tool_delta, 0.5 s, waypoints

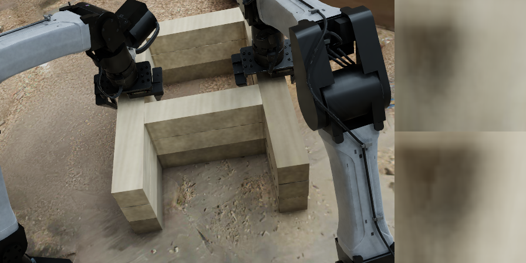R 40 649 659, -1 98 19, 100 0 7, 93. L -245 649 654, -4 97 22, 100 2 7, 94. Camera 754, -13 76 64, 99 17 0

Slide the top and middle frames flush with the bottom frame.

R505499489500501500501 L497503494498498500501
